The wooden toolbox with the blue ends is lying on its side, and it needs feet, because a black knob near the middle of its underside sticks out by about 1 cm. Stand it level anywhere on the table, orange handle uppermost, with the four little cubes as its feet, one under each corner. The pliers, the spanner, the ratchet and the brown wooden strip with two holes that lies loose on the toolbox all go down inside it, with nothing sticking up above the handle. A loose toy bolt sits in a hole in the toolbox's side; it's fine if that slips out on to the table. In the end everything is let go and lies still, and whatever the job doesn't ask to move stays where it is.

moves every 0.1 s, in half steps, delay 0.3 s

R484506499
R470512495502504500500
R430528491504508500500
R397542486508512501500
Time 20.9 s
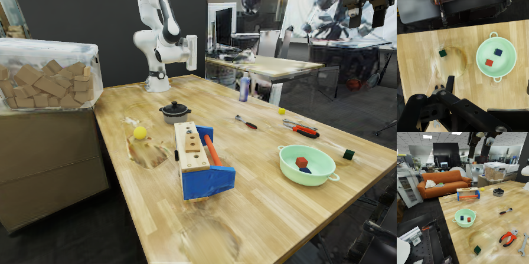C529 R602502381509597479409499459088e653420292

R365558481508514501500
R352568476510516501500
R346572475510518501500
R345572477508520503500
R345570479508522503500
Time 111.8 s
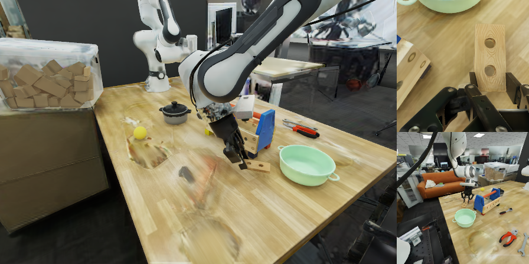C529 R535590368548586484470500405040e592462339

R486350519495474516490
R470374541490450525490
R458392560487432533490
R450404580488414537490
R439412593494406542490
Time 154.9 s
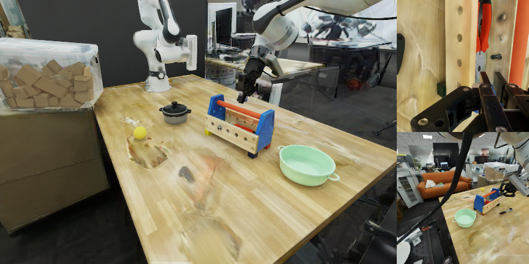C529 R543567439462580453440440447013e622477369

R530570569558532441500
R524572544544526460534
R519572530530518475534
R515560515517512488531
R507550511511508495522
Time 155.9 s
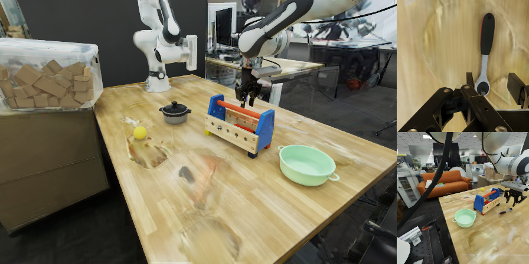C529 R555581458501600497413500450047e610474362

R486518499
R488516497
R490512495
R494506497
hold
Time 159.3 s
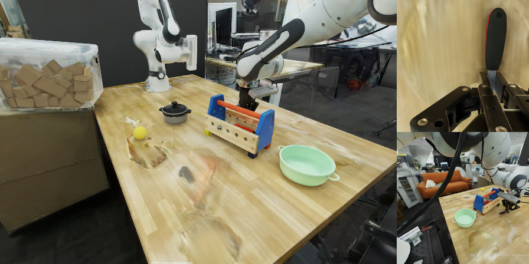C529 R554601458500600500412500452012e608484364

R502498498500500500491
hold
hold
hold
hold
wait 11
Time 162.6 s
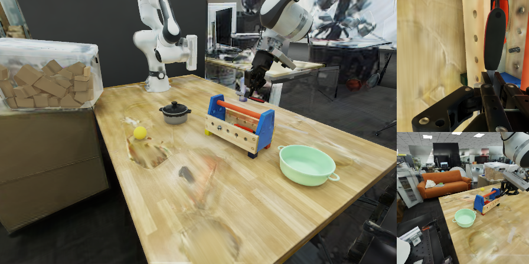C529 R549562438460587472431451447010e627456360

R466546477494498518491
R468534497499502512491
R471522507499502510491
R478510516501504510491
R482502522501504510491
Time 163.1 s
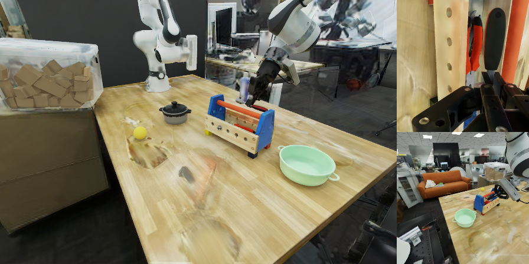C529 R546567424449576460444436448010e633456362

R486500525501504508491
R486500523501504508491
R486500523501504508491
R486500523501504508491
R490500521501502508491
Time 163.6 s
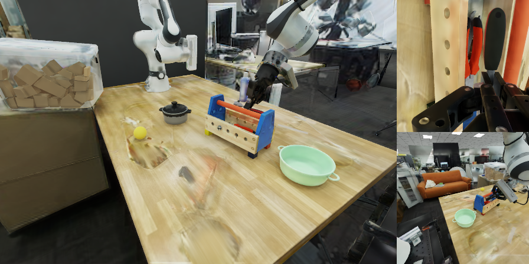C529 R545569423449576459445435448010e633457362

R492502519
R497502516
R497502510
R498500504
hold
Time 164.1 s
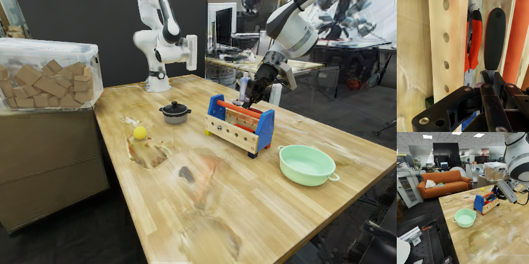C529 R544569425446574461446433448010e632457363

R500498496
R501498494
R501498494
R503498494
R502498496
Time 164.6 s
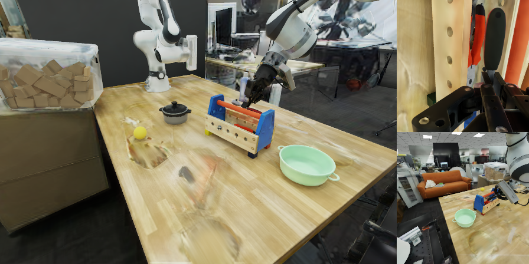C529 R543569427445574461447433448010e632459363

R504498496
R504498498
R502498498
hold
hold
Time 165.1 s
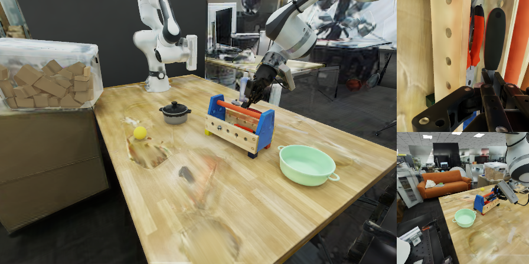C529 R543569426445574461447433448010e632459363

hold
R498502496
R497508494
R489518487
R482530480
R478542476
R476550476
R479550484
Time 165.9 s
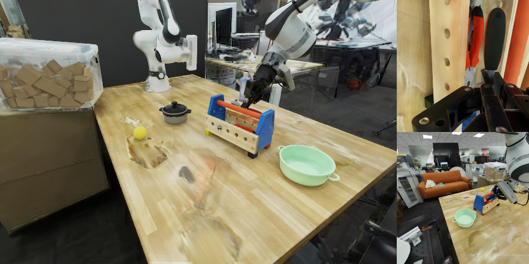C529 R542570425445574460447433448010e632459363

R483546488
R488536495
R494526499
R496518504
R498514504
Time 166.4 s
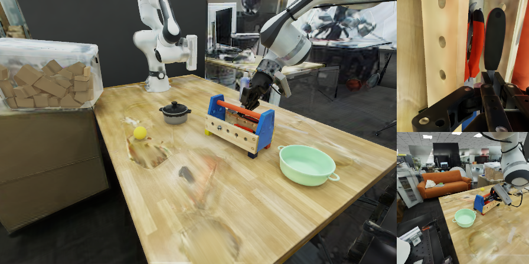C529 R539576421446573458447432448010e629461364

R498512504504504500514
R498512504504504500507
R498512504504504500507
R498512500
R498510498
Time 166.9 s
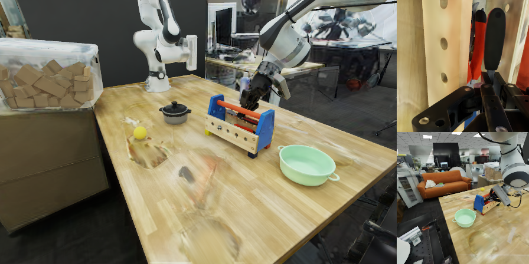C529 R538577421446573459447432449015e629462365

R498506496
R498502498
hold
hold
hold
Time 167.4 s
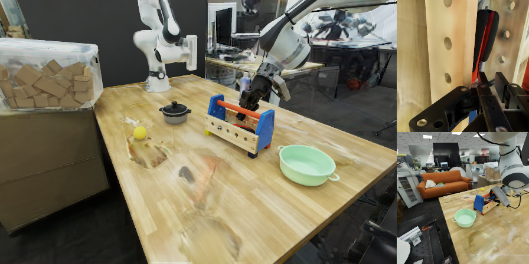C529 R538579421446574461446433448017e629462365

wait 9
R500498500
R500496500
R504490502
R507482507
R513474511
R517466514
R521460514
R523456514
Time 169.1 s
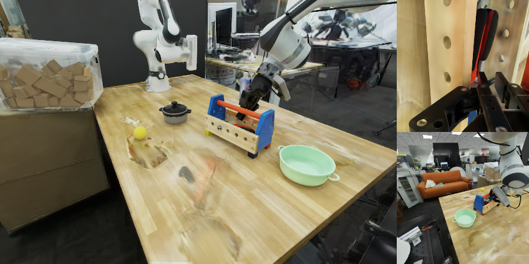C529 R538578422445574461447433448017e630462365

R527454515
R531452517
R536444519499496494500
R542436524501496492500
R542416522508496481500
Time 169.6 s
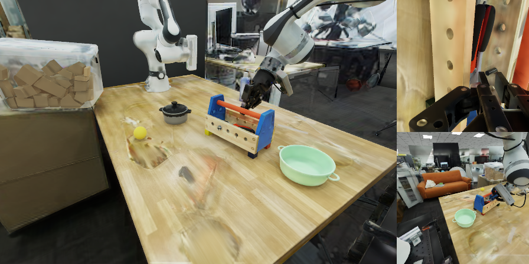C529 R541573425444574462447433448017e632460364

R540400520515498469500
R531388509522498456500
R522382500529500446500
R515402489527500450540
R516424483522502458540
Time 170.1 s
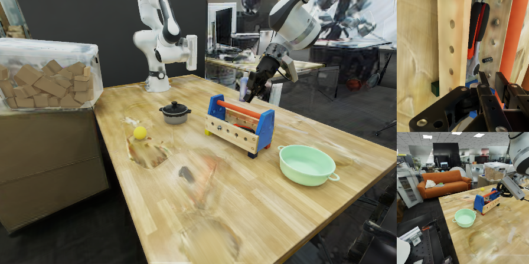C529 R546561431448578466444438444017e633455361

R522458484513502471540
R529486491506504480540
R531500495501504486540
R528504497499504488540
R522500496499502490532
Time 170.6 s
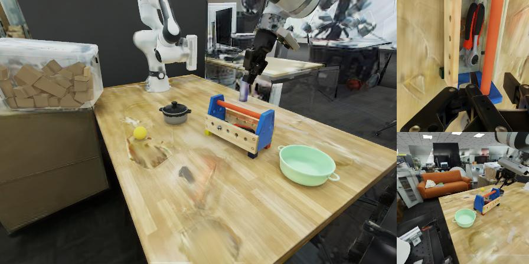C529 R545545431466591478434460436043e628444350

R516498496499502490522
R511494493501502492513
R505494494
R503492494
R504496496
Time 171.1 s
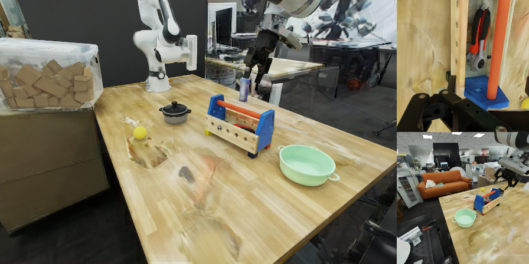C529 R548546431469593478432463437087e628444350

R504500498
R504502500
hold
hold
hold
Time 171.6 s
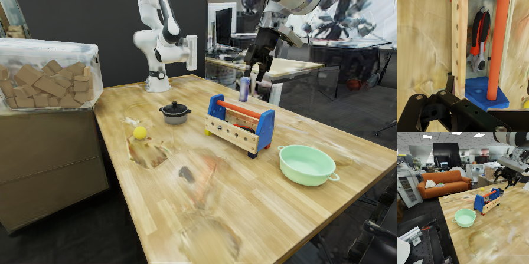C529 R549545431471593479431465437088e627443348

hold
hold
hold
hold
hold
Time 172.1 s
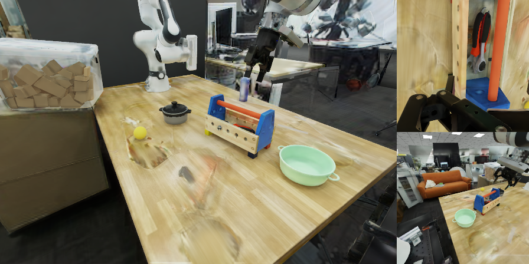C529 R549545431472593479431465437088e627443348

hold
hold
hold
hold
hold
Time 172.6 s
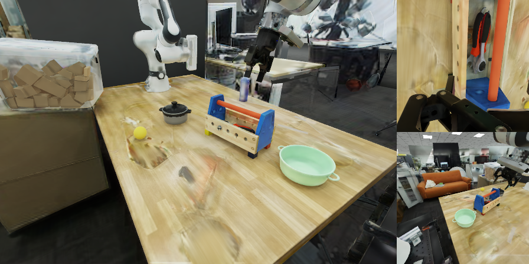C529 R549545431472593479431465437088e627443348

hold
hold
hold
hold
hold
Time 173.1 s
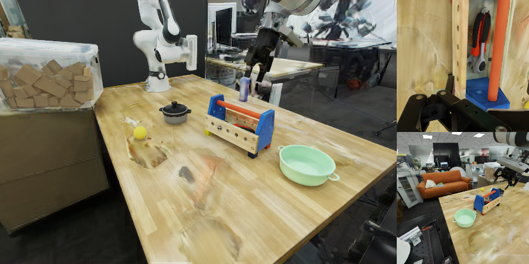C529 R549545431472593479431465437088e627443348

done
